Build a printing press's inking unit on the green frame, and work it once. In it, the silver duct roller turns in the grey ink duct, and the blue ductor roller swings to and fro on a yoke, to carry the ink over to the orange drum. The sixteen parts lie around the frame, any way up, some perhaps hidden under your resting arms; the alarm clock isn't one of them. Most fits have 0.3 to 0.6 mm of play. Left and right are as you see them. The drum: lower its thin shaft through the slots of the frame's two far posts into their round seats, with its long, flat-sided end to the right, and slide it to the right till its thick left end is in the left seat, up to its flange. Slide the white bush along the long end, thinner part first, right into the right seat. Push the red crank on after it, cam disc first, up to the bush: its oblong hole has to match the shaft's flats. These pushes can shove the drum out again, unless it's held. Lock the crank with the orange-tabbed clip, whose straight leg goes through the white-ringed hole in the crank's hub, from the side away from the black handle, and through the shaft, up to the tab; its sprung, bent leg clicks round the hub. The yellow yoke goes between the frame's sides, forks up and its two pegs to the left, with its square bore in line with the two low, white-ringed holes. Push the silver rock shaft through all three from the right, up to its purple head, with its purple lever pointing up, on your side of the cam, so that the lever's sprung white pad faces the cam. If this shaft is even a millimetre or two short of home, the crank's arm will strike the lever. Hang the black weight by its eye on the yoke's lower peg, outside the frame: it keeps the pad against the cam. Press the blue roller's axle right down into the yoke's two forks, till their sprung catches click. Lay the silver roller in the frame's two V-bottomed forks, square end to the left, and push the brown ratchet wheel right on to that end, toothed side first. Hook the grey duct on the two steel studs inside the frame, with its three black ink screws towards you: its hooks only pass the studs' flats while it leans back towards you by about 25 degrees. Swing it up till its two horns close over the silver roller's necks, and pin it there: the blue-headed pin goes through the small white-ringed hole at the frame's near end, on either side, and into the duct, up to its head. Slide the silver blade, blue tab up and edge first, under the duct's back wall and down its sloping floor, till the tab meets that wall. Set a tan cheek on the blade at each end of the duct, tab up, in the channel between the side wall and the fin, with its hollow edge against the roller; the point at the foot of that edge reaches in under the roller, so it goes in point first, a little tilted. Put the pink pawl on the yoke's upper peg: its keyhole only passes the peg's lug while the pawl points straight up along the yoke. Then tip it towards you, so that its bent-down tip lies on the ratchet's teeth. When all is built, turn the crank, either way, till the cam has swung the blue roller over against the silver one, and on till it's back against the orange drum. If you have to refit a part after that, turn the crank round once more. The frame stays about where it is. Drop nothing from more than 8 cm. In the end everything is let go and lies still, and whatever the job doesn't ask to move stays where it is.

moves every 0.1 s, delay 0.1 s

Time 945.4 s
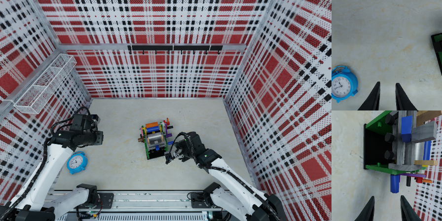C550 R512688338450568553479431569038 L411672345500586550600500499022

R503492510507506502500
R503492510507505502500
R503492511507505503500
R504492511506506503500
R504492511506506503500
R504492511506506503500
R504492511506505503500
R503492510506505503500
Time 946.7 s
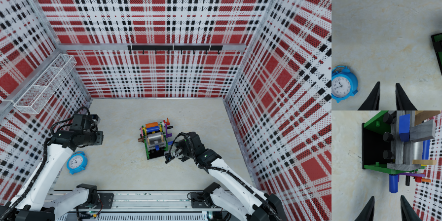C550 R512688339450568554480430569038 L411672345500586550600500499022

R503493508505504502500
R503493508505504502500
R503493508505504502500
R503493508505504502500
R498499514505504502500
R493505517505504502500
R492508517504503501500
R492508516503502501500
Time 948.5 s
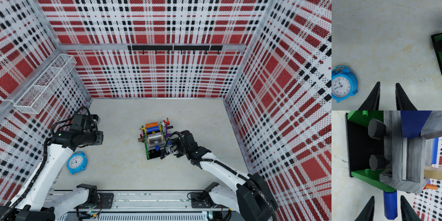C550 R507694347452565558483428567038 L411672345500586550600500499022

R499499502
hold
hold
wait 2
R499500501501501500462
R499500501500500500462
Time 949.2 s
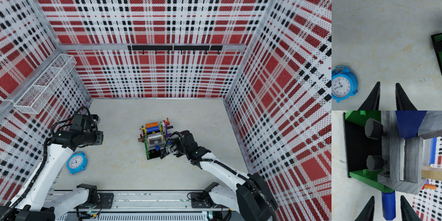C550 R507694348452565559483427566017 L411672345500586550600500499022

R499500501500500500483
R499500500500500500483
R499500500500500500483
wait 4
R494499498494498500490
R488499495488496500490
R490502492483496498490
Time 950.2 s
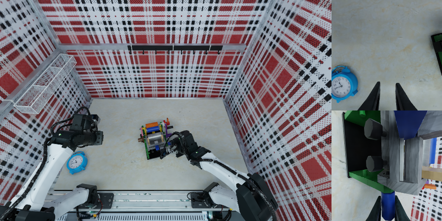C550 R506694348452567557483429568017 L411672345500586550600500499022

R492506490480496497490
R493505489483495498490
R492503488485494501490
R488496493494494505490
R485488498501495508490
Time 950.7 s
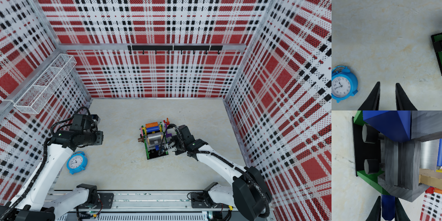C550 R506694347456576548480440578018 L411672345500586550600500499022

R485482504509496510490
R485477509515497512490
R487481508519498511490
R490485506521498509490
R493496501519497506490
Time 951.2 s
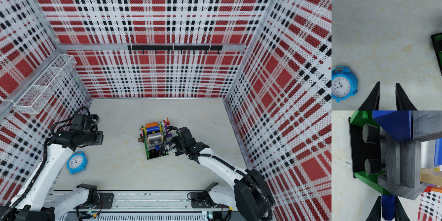C550 R506694347453569556483431571018 L411672345500586550600500499022

R496506495516496504490
R496511491513495502490
R495515487510493500490
R492509489508492501490
R489502491506492502490
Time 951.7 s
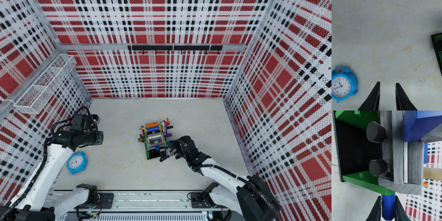C550 R506694348450552569489417554018 L411672345500586550600500499022

R488494495504493502490
R487486499504494503490
R488488499498494502490
R489489500494495500490
R490492498489494499490
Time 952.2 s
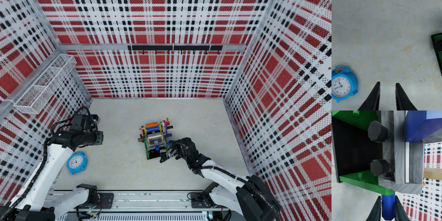C550 R506694348450552569488417554018 L411672345500586550600500499022

R490496497485494498490
R491497496485494499490
R491497496490495501490
R491497496494495502490
R491496496496495503490
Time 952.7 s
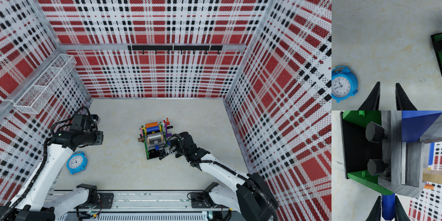C550 R506694348452563562484425564018 L411672345500586550600500499022

R491496496497495503490
R491496496497495503490
R491496496497495503490
R491496496497495503490
R491496496497495503490
R493497498498497502490
R496498499499498501490
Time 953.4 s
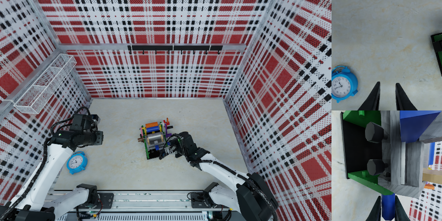C550 R506694348453563561484425565018 L411672345500586550600500499022

R499500500500500500490
hold
R499500500501500500524
R499500500501500500524
R499500500501500500520
hold
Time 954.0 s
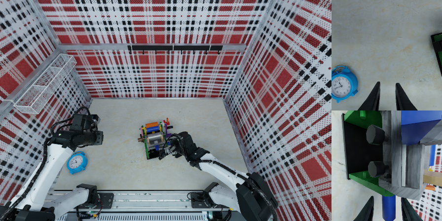C550 R505694347452564561483426565040 L411672345500586550600500499022

hold
hold
hold
R502501500
hold
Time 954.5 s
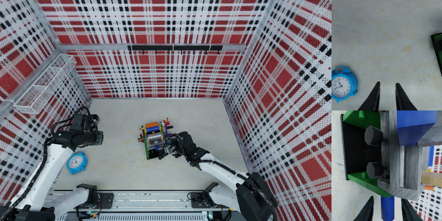C550 R505694348452563561484425564040 L411672345500586550600500499022

hold
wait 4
R506492494
R512485487
R517480481
R519482477
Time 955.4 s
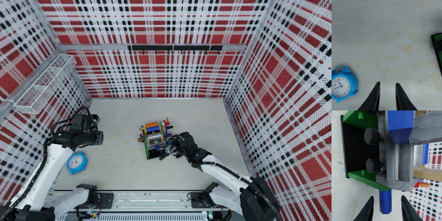C550 R507689345451560564486422561040 L411672345500586550600500499022

R518491478496499497500
R515495481494499497500
R510494489489503501500
R505490495485506506500
R500485501482509511500
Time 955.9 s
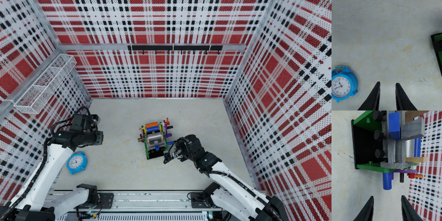C550 R512685340452562562488426566040 L411672345500586550600500499022

R497487503479511513500
R497490503477512514500
R496491502477512515500
R496490502477512515500
R496490502477512515500
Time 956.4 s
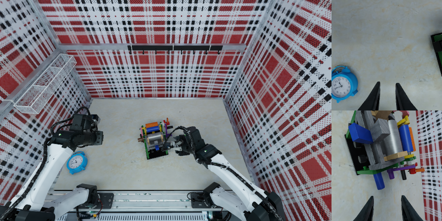C550 R511680343452568555510442581040 L411672345500586550600500499022

R496490503476513515500
R496492503476513515500
R496494502476513515500
R496495502476513515500
R496496503476514515500
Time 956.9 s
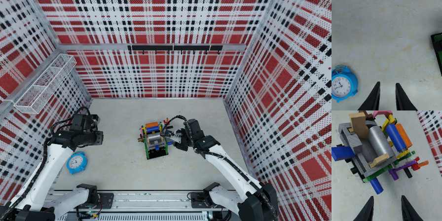C550 R510678346449572547533466588040 L411672345500586550600500499022

R496495504477514515500
R496496504477514515500
R496496504477514514500
R497496505477514514500
R497495505477514514500
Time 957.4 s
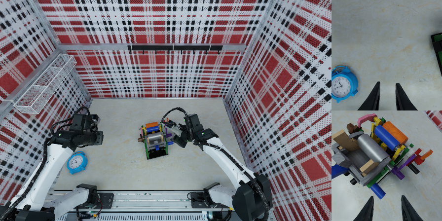C550 R509678350446575539553494584040 L411672345500586550600500499022

R497496505477515514500
R497496505476514514500
R497497506476514514500
R498497507476515514500
R498497506476515514500
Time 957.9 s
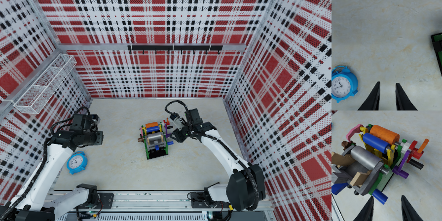C550 R509679354443576531568523570040 L411672345500586550600500499022

R498497505477514514500
R499497506477514513500
R499497507477514513500
R499497508476515513500
R499497507476515513500
